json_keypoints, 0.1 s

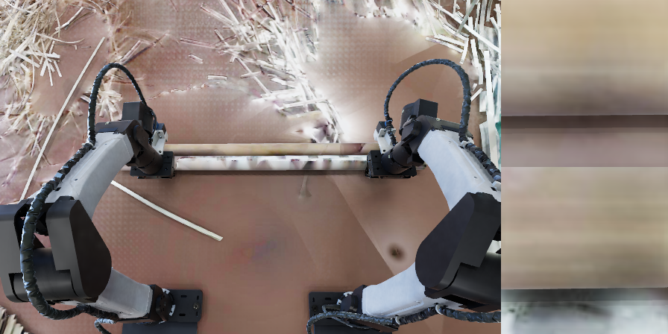R 331 -327 26, -2 0 -100, 0 -100 0, 48. L 329 254 24, -2 0 -100, 0 -100 0, 45. Camera 137 -8 713, 29 3 -96, 1 -100 -3
{"right": {"points": [332.9, -326.7, 146.2, 331.0, -293.0, 26.1, 330.8, -361.1, 26.3]}, "left": {"points": [331.5, 254.2, 144.4, 328.7, 221.5, 24.5, 328.4, 286.8, 24.4]}}

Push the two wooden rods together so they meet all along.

{"right": {"points": [331.9, -326.1, 144.5, 330.6, -292.0, 24.5, 330.9, -360.3, 24.5]}, "left": {"points": [333.1, 254.4, 144.6, 332.2, 221.5, 24.7, 332.1, 286.8, 24.5]}}
